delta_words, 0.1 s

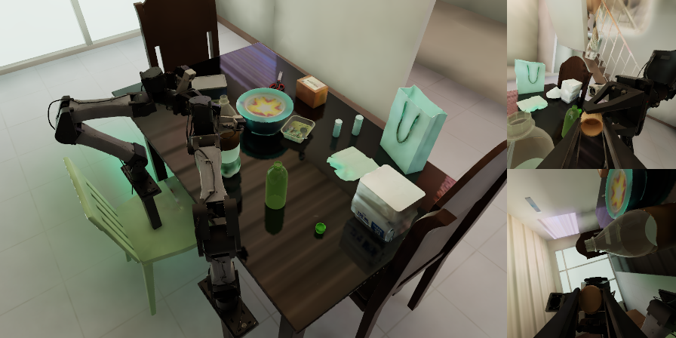R -136 666 899, 0 23 97, -17 96 -23, 32. L -153 666 912, 87 -11 -48, -49 -28 -83, 29. Camera 1038, 0 72 69, 100 0 0

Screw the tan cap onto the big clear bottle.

R close 17 L right 0 close 14
